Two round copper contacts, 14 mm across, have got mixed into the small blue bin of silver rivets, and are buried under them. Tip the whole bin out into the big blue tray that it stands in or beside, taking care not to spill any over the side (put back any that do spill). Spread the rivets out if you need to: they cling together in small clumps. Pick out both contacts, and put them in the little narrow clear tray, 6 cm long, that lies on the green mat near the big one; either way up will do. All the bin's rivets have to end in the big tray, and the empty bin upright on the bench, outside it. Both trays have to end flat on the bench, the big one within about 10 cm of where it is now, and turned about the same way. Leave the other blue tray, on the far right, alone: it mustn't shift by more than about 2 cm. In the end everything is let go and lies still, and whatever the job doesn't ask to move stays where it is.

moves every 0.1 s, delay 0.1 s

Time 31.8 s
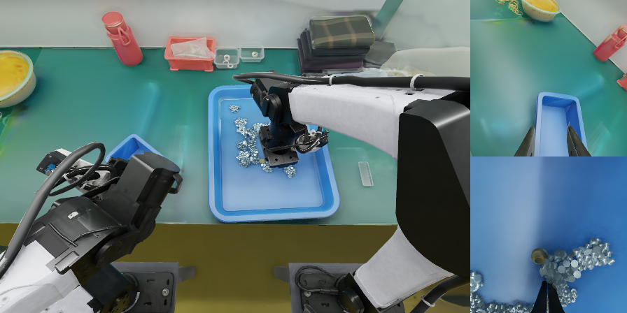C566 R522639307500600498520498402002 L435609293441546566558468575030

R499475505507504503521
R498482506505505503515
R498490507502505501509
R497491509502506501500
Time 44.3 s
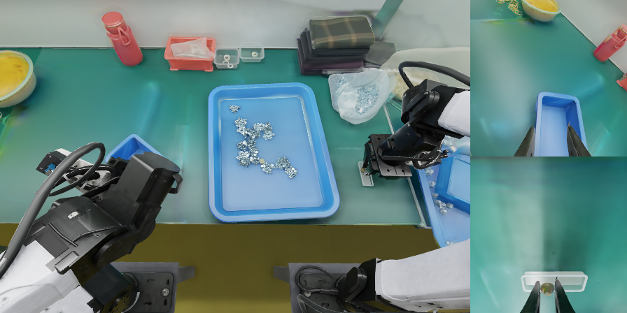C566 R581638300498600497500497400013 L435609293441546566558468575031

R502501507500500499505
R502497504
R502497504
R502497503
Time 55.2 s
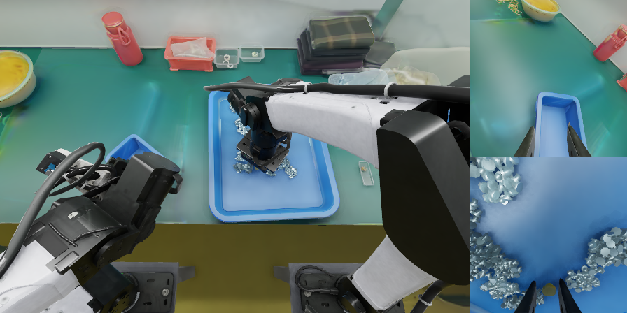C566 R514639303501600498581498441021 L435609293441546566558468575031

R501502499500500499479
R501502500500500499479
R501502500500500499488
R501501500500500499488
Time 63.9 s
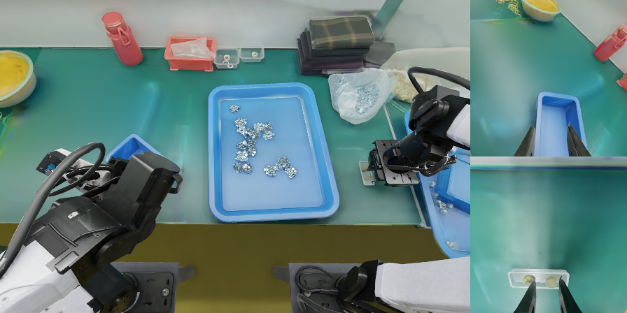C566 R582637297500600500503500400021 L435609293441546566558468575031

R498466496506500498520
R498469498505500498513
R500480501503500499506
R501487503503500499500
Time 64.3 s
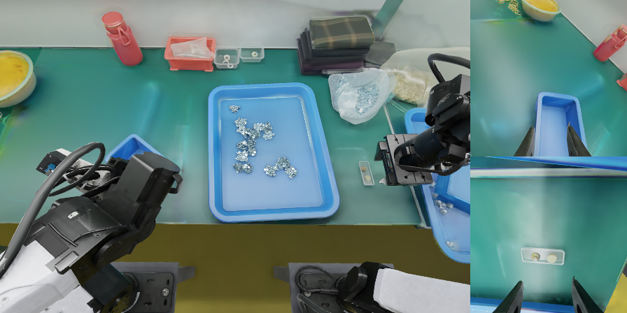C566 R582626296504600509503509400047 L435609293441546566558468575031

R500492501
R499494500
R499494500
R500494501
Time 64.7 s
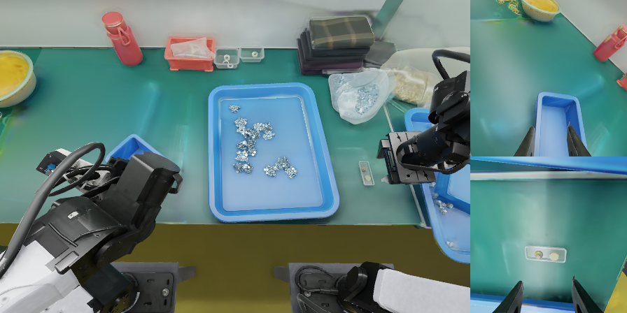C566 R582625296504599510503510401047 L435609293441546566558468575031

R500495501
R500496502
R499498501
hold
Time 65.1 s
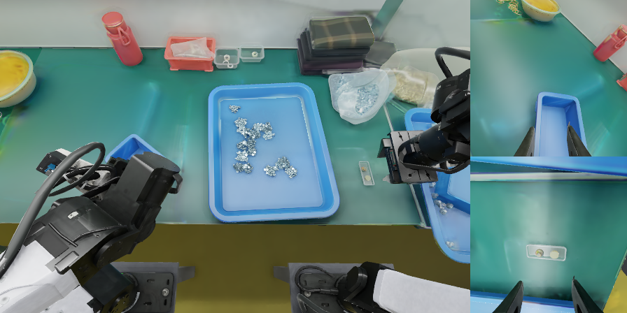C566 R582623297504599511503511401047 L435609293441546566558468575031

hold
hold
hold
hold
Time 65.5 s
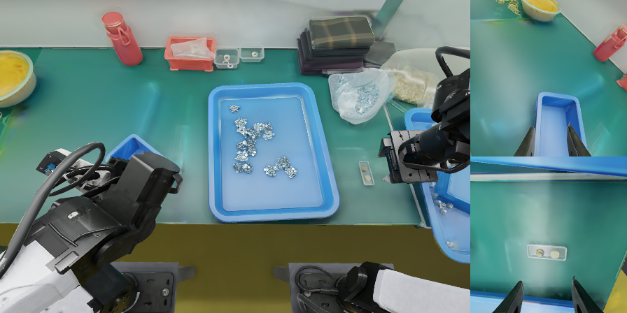C566 R582623297505599511503511401047 L435609293441546566558468575031

hold
hold
hold
hold
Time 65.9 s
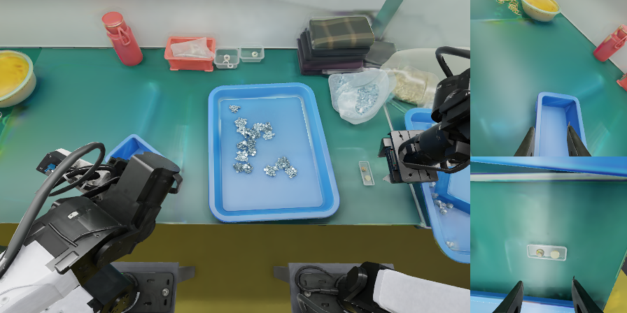C566 R582623297505599511503511401047 L435609293441546566558468575031

hold
hold
hold
hold
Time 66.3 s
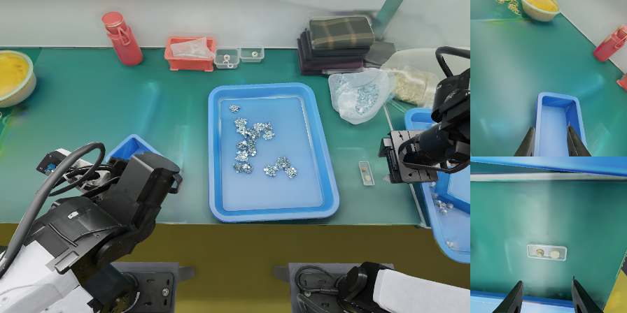C566 R582623297504599511503511401047 L435609293441546566558468575031

done
